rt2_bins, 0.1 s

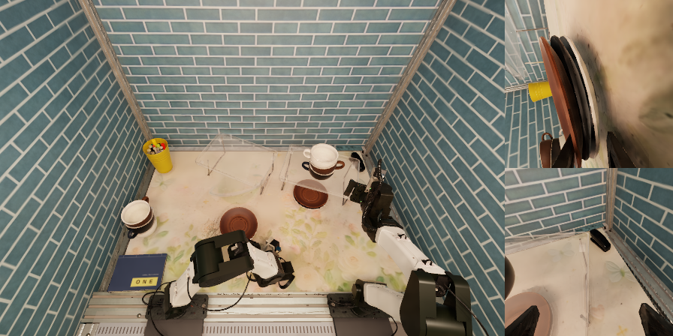R 370 -377 192, 89 -28 -37, -33 -94 -8, 96. L 216 83 25, 83 39 -40, -39 -11 -92, 29. Camera -132 57 892, 65 -1 -76, -1 -100 0

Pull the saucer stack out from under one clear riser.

0 128 128 128 128 128 128 0 128 129 129 128 128 128 129
